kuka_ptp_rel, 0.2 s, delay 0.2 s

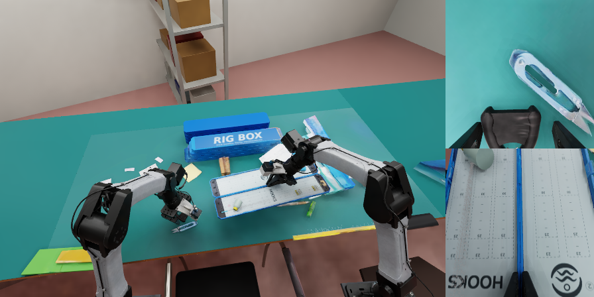R joints 25 125 103 -58 -39 -73, 373 -110 112, -14 63 -76, 98 19 -2, 6. L joints -21 116 73 -51 11 99, 310 247 12, -11 -16 -98, -86 50 2, 68. Camera -66 78 848, 65 -1 -76, -5 -100 -3

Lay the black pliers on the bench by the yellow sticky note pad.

R: GRIP(0.0)
L: PTP_REL {A1 0.15, A2 -0.14, A3 0.05, A4 -0.21, A5 0.04, A6 -0.11}
L: GRIP(29.0)
